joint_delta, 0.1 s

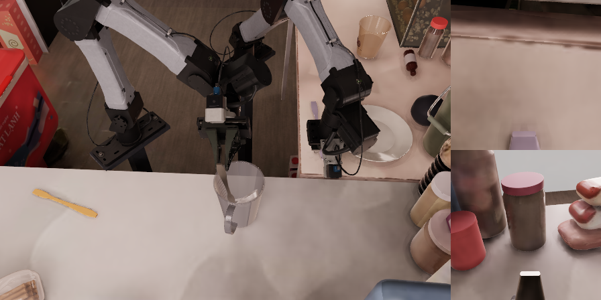R joints 32 85 48 -10 76 51, 347 -199 196, 65 -74 -18, -76 -65 -8, 15. L joints -19 134 108 -72 -4 26, 396 99 14, -12 12 -99, -71 -71 0, 38. Camera 670 -468 777, -47 41 -79, 70 71 -4

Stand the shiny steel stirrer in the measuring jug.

R496518498504502498485 L504496477511500500499
